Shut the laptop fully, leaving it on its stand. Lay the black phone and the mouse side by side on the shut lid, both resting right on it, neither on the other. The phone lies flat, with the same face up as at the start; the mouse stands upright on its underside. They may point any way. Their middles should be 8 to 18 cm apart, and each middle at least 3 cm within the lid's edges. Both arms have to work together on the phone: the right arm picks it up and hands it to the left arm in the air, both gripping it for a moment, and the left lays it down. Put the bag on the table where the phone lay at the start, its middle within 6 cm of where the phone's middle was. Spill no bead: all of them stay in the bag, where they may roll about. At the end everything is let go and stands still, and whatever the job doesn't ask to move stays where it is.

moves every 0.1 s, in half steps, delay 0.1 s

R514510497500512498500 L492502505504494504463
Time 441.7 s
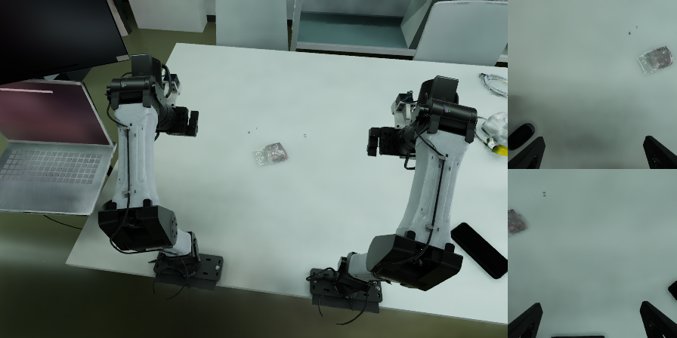C556 R587642362506589545599500486095 L449642381508588547599497489095

R526520492502522496500 L484502507508490505463
R541532487501536492500 L473502512515482511479
R555532484505548490500 L463496514521474515500
R565528484507556488500 L457492519525468516500
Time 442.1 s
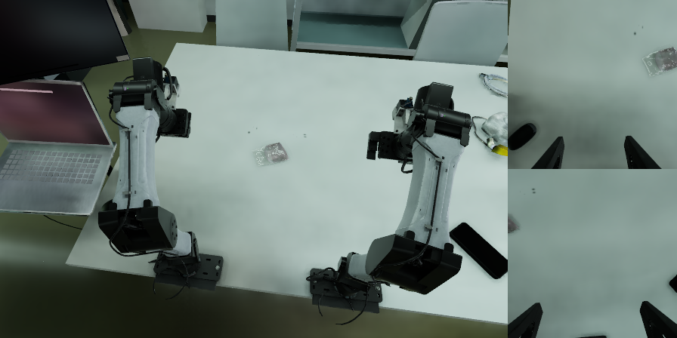C556 R590647361511590542598498478095 L447644382503588548600500493058

R571528485509560485500 L453488523527466518500
R573528487509560485500 L454490527527466518500
R573528487509560483500 L452488529529466518500
R573526485511562483500 L450488527529464520500
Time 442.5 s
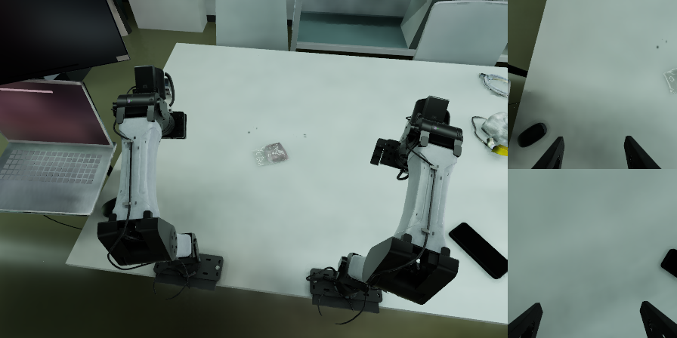C556 R597653358524589538590493457095 L442645383491583555600508505058

R573526485511562483500 L450484527531464520500
R575524481511562483500 L450482527531464520500
R575524481511562481500 L448480527533464520500
R575526481509562481500 L448480527533464520500
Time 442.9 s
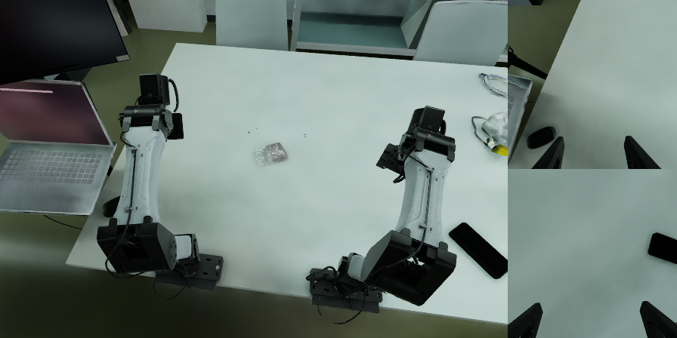C556 R607661356541587529572489432095 L435647386473575560596517522058

R573530483509562481500 L450478525533464520500
R575534483507564484500 L450476525533464520500
R575536479507564484500 L449476523535464520500
R575536477507564484500 L447476521535464520500
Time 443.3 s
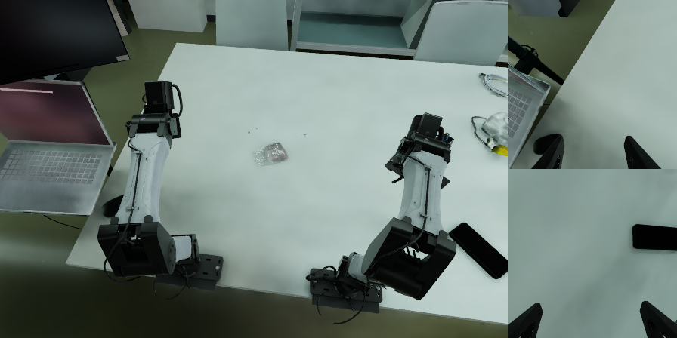C556 R616667354553583517550486415095 L428649389457565562590523538058

R573534475505562482500 L449474521535464520500
R571534475505562482500 L449470521535464522500
R568536473505562482500 L449470521535462522500
R568536471505562482500 L449476521535462522500
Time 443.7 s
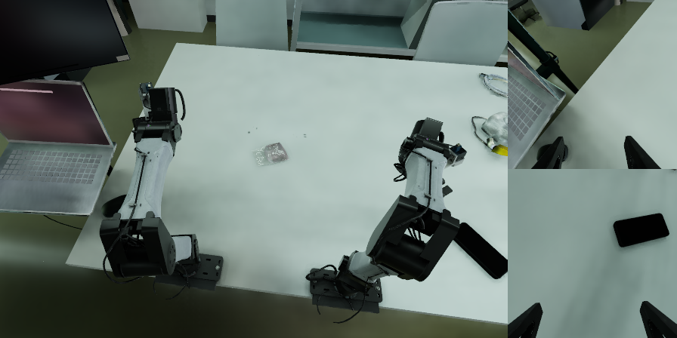C556 R626674352560580502524485404095 L422649392442553562581526553058

R568538469503562480500 L449480521533462520500
R566536470503562480500 L451482519533464520500
R566530472503562480500 L451478519533464520500
R568522473505562478500 L451478517535464520500
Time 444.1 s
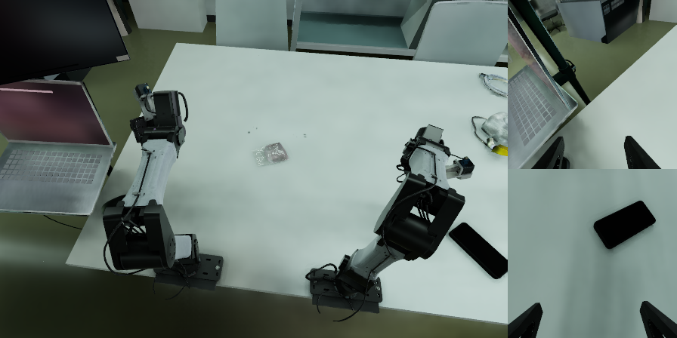C556 R635683348562577484495484401095 L416650395429540557569527567058

R569518475504562476500 L451478515535464520500
R566522472503562478500 L451480513535462520500
R564526470501562480500 L449478511533462522500
R560528464499560480500 L449478509533462522500
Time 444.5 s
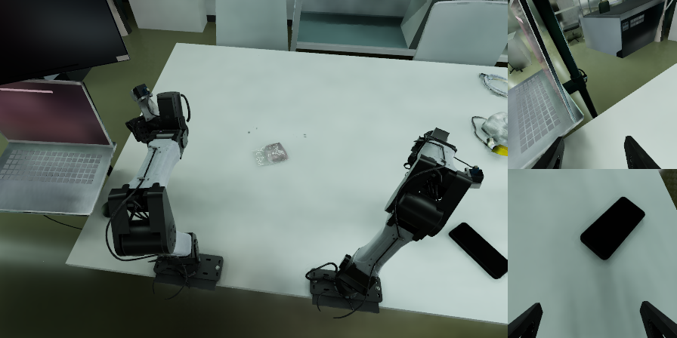C556 R644688348561573471470488405095 L411651398419529552558524578058

R556528460497560482500 L448480505531462522500
R551528459495560482500 L450478505531462522500
R549526459493558484500 L452480503531464520500
R532516462491544489500 L464480498525472516500
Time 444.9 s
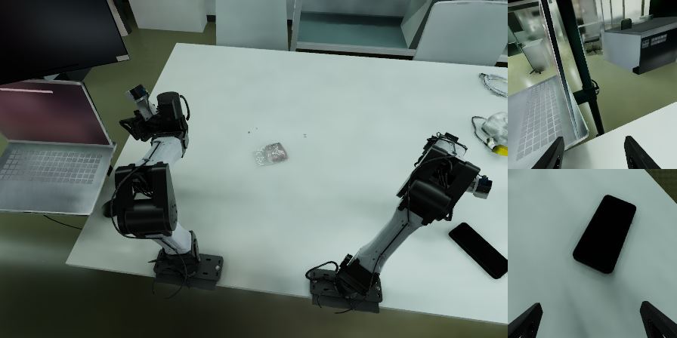C556 R655696346555571455441495420094 L404651402409513539541518589058

R523512460489538491500 L468480496523476515500
R518508463490534493500 L472480496521478513500
R522508467490532493500 L472486496517478511500
R518510465488528495500 L476490498515482509500
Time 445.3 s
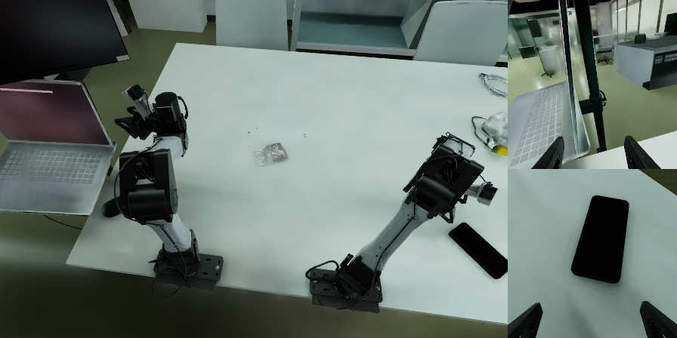C556 R660700344548569447426500432094 L399651403405504530530512595058

R512508465486524497500 L480486497513484509500
R508504467486520499500 L484484497512486507500
R508502469486518499500 L484486497510488507500
R506504468484518499500 L484486499510488505500
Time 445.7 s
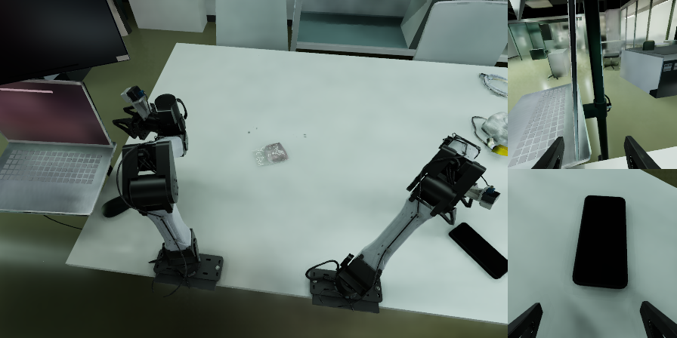C556 R663702343544569442419502441094 L397651403403499524524509597058

R506504468484518499500 L484486501508490505500
R504504470484514501500 L486486501508490505500
R500500470484510503500 L490486501506494504500
R496494472484506503500 L492486501506494502500
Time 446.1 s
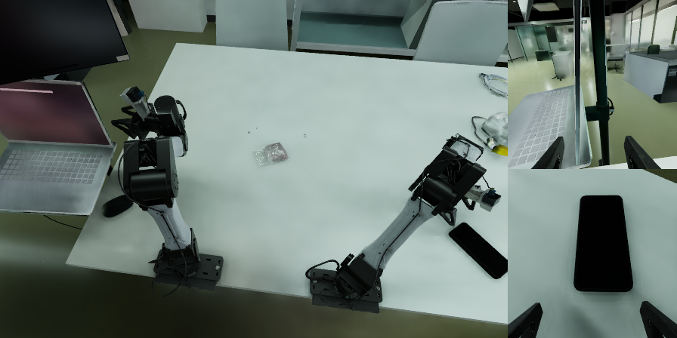C556 R665704342541568439415503447094 L396651403402496520520507598058

R494492474484504503500 L492486501504496502500
R494494474484502503500 L492488503
R496494476484502503500 L494492502
R496494476484502503500
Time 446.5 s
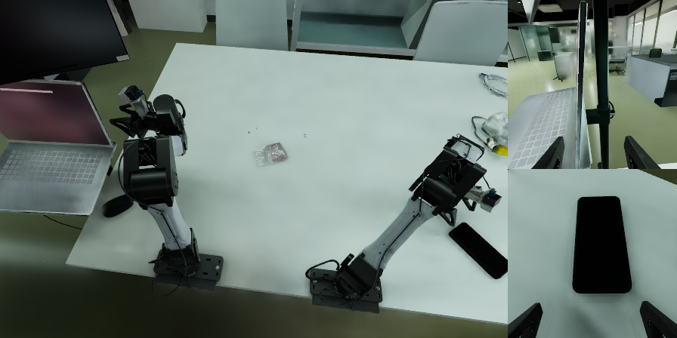C556 R665704342540568438414503449094 L395650403402495519518505598058

R497496478486502503500
R497496484490500503500
R497496490494500502500
R498498496
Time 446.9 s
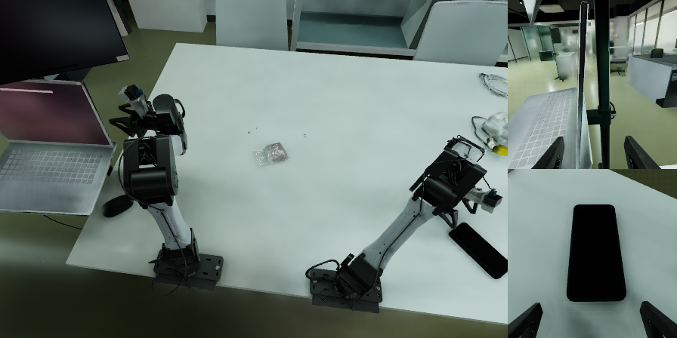C556 R665703339539565434414500449094 L395650403402495518518506598058

hold
hold
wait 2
R504510494 L480500499502500500500
R507520486 L458498499
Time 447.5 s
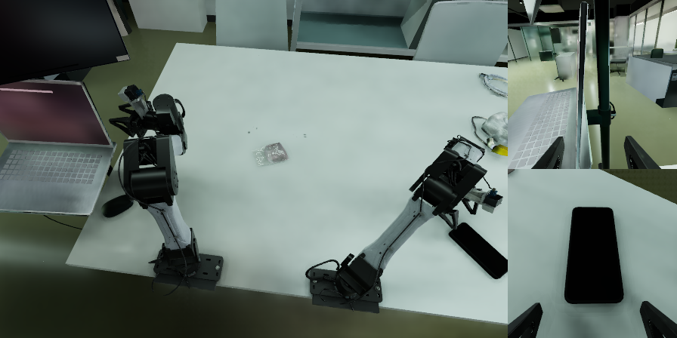C556 R665703339538564433414499449094 L395649403402495518517505598058

R514536473 L432496498504502500500
R520546463 L422498503506506498500
R522542467 L428498497514508495500
R524534474504494496500 L437500488524510494500
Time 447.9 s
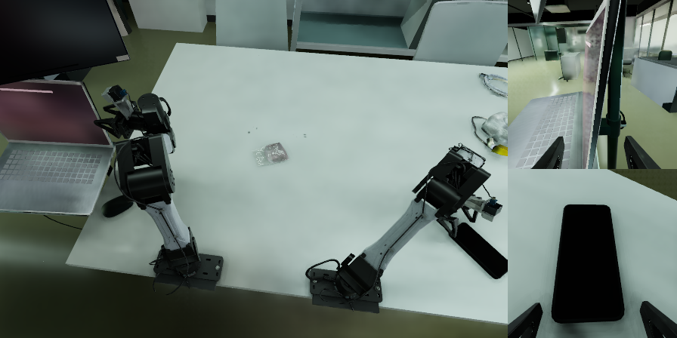C556 R666709333536564432413496451094 L383648400401494513513503599058

R523524486504494494500 L462502472536510492466
R522516493504494494500 L483496457547508489466
R516510497506494496500 L500496444555506486482
R510512495506496500500 L501500420559498484500
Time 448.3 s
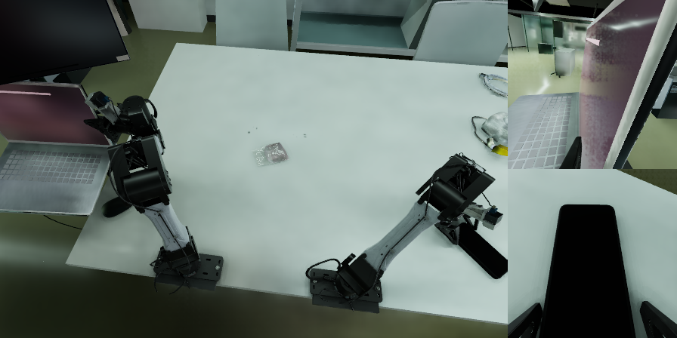C556 R668713329538562431413498450094 L376649398401496517517489598025

R504512498508496503500 L500506414563492484500
R502510500508498505500 L498510412565490484500
R498510500508498505500 L496516414565490484500
R494510502509498507500 L496520414565490484500
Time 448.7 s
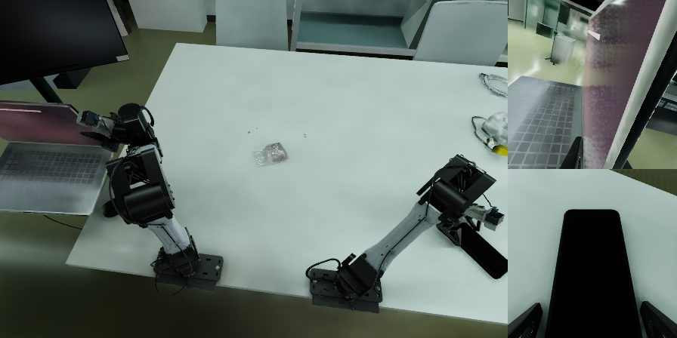C556 R670713329540561431414499449094 L376650388401500515514463592025

R494510502509498507500 L497528416565488484500
R494510502509498507500 L497536420565488484500
R494510502509498507460 L499546428563490482500
R494510502508500505460 L502552432563490482500
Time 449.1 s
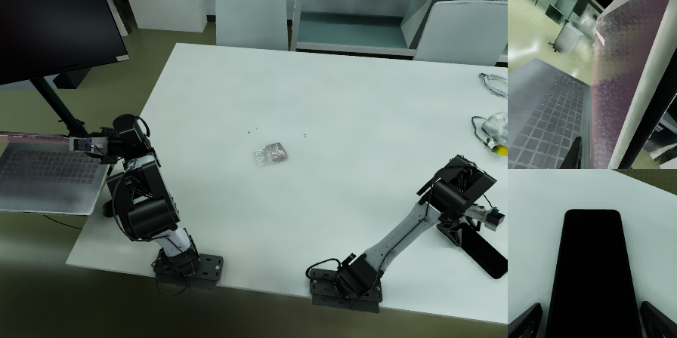C556 R670713329541561432414500448086 L375654376401504510505437577025

R492508503504500506460 L502558438561492482500
R492508503502500506460 L502564446561492482500
R492508503502500506460 L503570454561492482500
R492508503502500506490 L505572460561492482500
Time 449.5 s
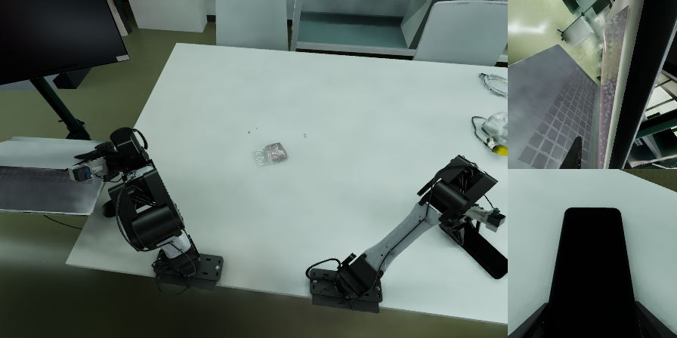C556 R670713328541562433415500448078 L374661368401509506496420559025

R492498503502500506490 L506568468557494484500
R492488503502500506490 L506566472553494485500
R492474503 L505554482547496487500
R492460503 L505548486541496489500
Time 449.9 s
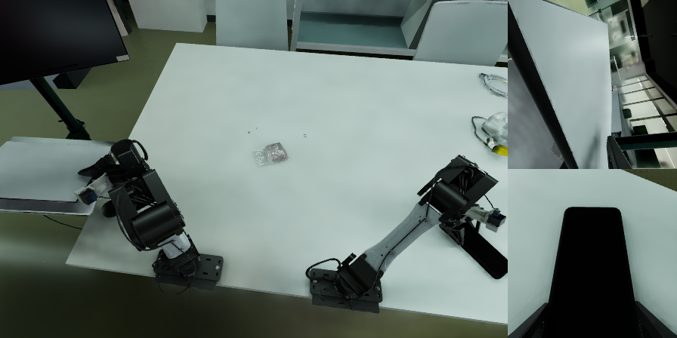C556 R670713328540563434414500448078 L374672362402517505485407535025

R486444507500492502490 L505540490536496492500
R487430509500486496490 L505538492534496494500
R475418514497470492490 L506526494526498496500
R471408520497460486490 L508516493518498499500
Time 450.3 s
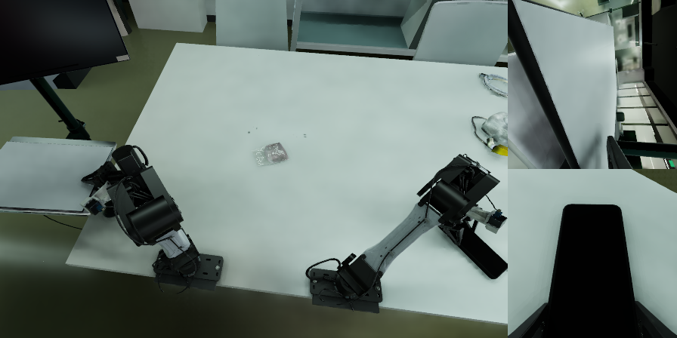C556 R667712328536568436415495447078 L374678361402521505480404522025

R474400532497448478490 L526506494512500499500
R485392541498444472490 L546506493508500499500
R491390541500442468490 L563506490
R493392541500444466490 L573504489
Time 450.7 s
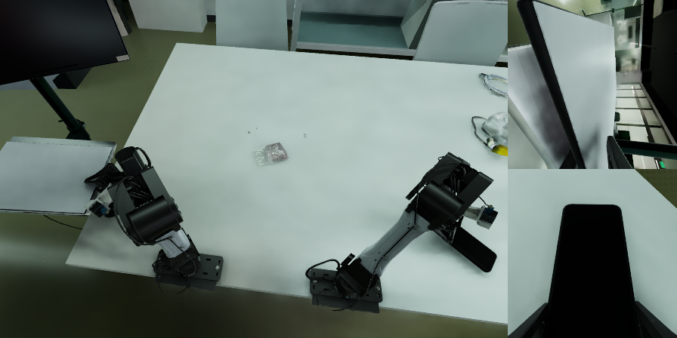C556 R653705330545573449433491427078 L377679361403522507480403515025

R490394539500444466490 L570484495494508504500
R489394541500446466490 L562468502487516509500
R487394541502448468490 L557454510477526514500
R485392539502448468490 L551454519467532514500
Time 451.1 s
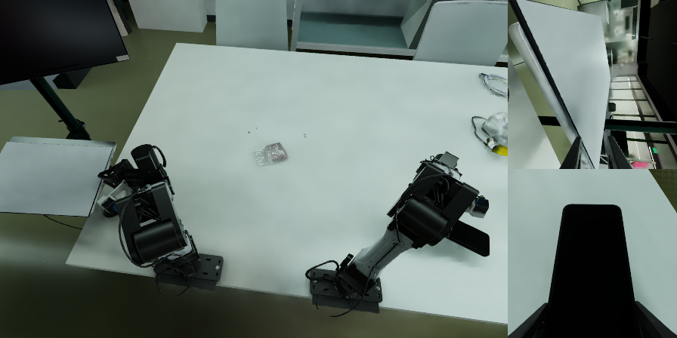C556 R644697333559574468459493409078 L387674365403518515484402515025

R485394539504450468490 L550458523461536515500
R482396537504452470490 L550460529457540513500
R496410532504468470490 L540476525465532510500
R510422525504480470490 L527488520470524506500
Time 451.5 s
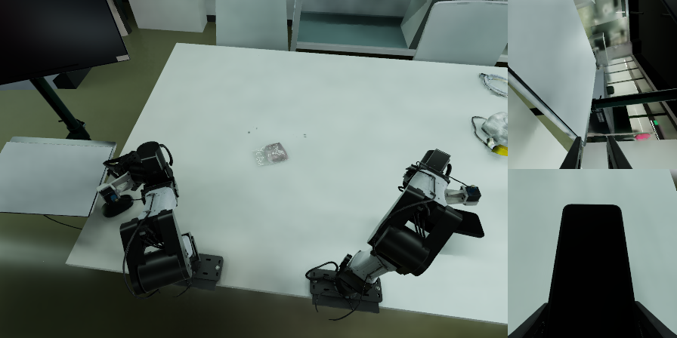C556 R636689337566574488487495401078 L394665368405513529496404529025

R523438519504494472490 L517500513480514503500
R529444512506502472490 L510502507486510501500
R531440512508506469490 L510498505492508501500
R533440512510510469490 L508496503496506500500
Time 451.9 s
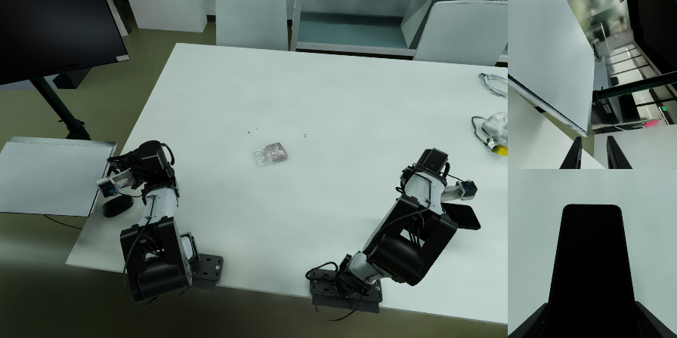C556 R634688338566575493497493400078 L396665370407515533499407538025

R533438512510510469490 L508494503
R533438512512510469490 L508494503
R533440510510512469490 L506496502
R532444504508512471490 L504498502
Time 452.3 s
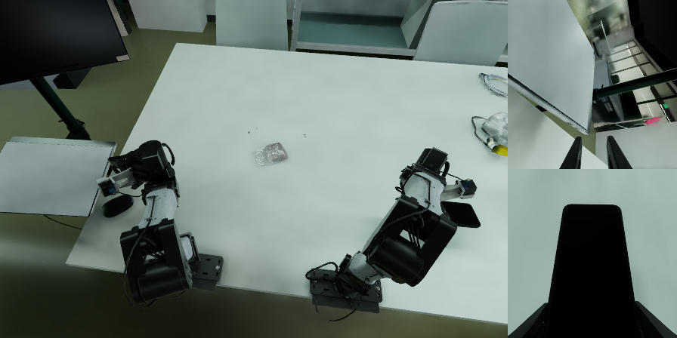C556 R634686340567574495498495400078 L396665370407515534500408539025

R528456498504512476490
R522468495503510482490
R514480493499508488490
R508488493498506494490
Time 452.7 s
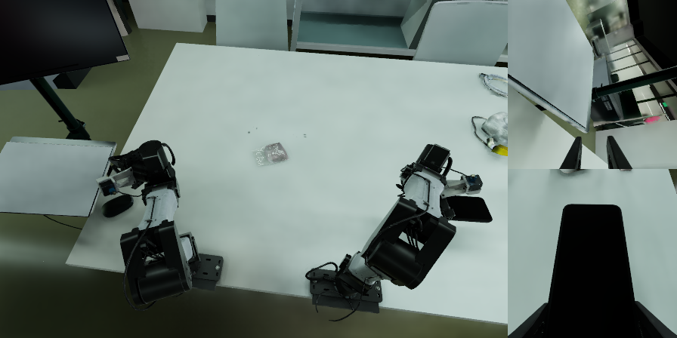C556 R638681341574567495494499400078 L397664370408515535500408539025

R504496496
R500502496
R498508496
R496510498
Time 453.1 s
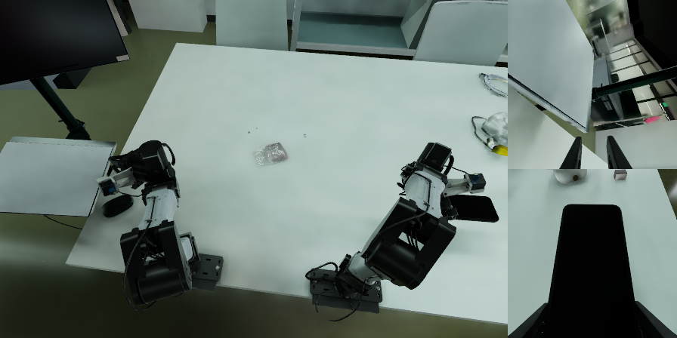C556 R639679340576565493492500400078 L397664370408515535500408539025

R496510498
R496510498
R496508498
R496508498
R498508500
R498506500
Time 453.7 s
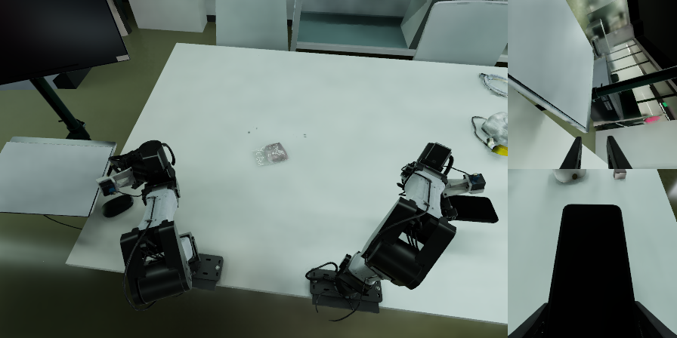C556 R639679340576565493492499400078 L397664370408515535500408539025

R498506500
R484506507500486502490 L510500505496508504540
R469506514500474502490 L521500509490516507540
R449506523500460502490 L535502516485526509540
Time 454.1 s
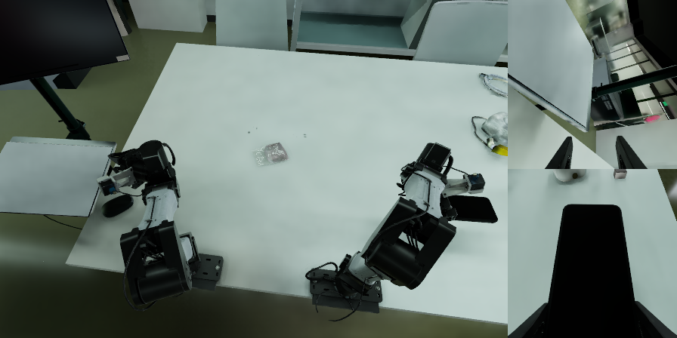C556 R638680340575565494493498400078 L397664371408515537501408540053

R438498532502448500490 L543506517479532511531
R436494538504442500490 L547512519473536514522
R436496540504440500490 L549516521469538514507
R435498542504438500490 L549520521467540514500
